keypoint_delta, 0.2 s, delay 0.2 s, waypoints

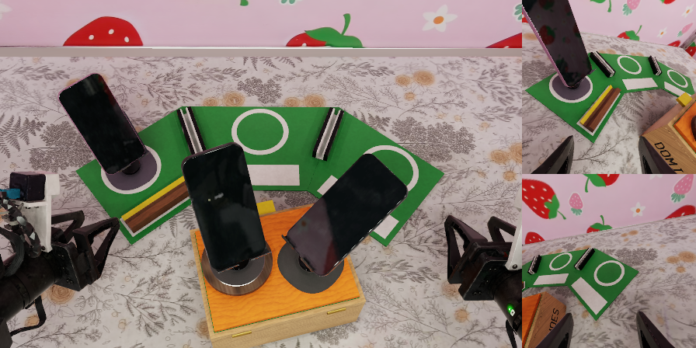R 262 597 293, -18 33 93, 96 25 10, 61. L -225 638 319, 45 41 79, 89 -31 -34, 61. Camera 759, 0 85 53, 100 0 0

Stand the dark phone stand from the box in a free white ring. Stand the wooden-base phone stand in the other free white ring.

R480482471451477467417522484 L513487483547450443590471478
